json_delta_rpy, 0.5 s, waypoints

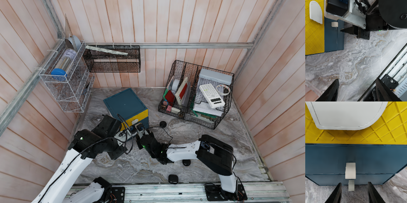R 300 136 94, 79 48 -37, 52 -85 2, 41. L 165 209 229, 34 -20 -92, -81 -56 -17, 59. Camera -111 66 888, 63 -1 -78, -2 -100 0

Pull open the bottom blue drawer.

{"right": {"position": {"x": -17.3, "y": -7.7, "z": -26.6}, "rotation": {"roll": -0.2, "pitch": 2.3, "yaw": 0.6}, "grip": 0.41}, "left": {"position": {"x": 0.5, "y": -2.3, "z": 4.3}, "rotation": {"roll": -1.0, "pitch": -0.9, "yaw": 0.0}}}
